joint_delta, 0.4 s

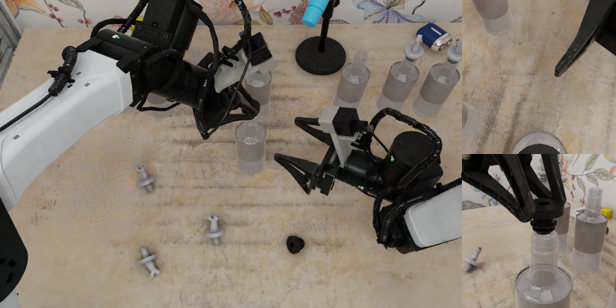R joints 17 112 35 77 -45 0, 370 -63 131, 46 89 0, 89 -46 0, 73. L joints -25 111 96 -40 32 38, 403 9 179, 21 -69 -69, -96 -27 -1, 27. Camera -8 0 705, 52 5 -85, 3 -100 -4

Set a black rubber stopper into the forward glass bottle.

R500500500500500500501 L499519495503494495480
